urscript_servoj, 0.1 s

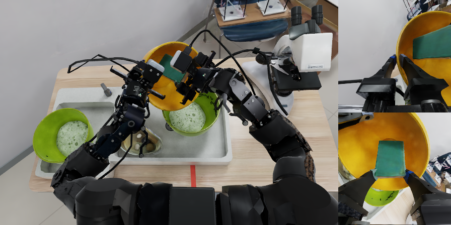R joints 49 20 -42 98 35 13 -57, 391 31 306, 59 54 -60, 79 -53 30, 55. L joints -32 -44 35 120 -6 14 50, 401 139 353, 98 -9 -20, -20 -75 -63, 5. Camera -4 10 864, 43 9 -90, 2 -100 -9
servoj([0.8472, 0.3559, -0.7243, 1.7123, 0.6110, 0.2214, -1.0031]) # right
rq_move(117) # right
servoj([-0.5601, -0.7764, 0.6183, 2.0882, -0.1024, 0.2524, 0.8654]) # left
rq_move(242) # left

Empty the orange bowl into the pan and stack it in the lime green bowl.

servoj([0.8017, 0.3059, -0.7878, 1.6024, 0.5221, 0.2218, -0.8888]) # right
rq_move(221) # right
servoj([-0.5722, -0.7745, 0.6177, 2.0963, -0.0977, 0.2514, 0.8849]) # left
rq_move(255) # left
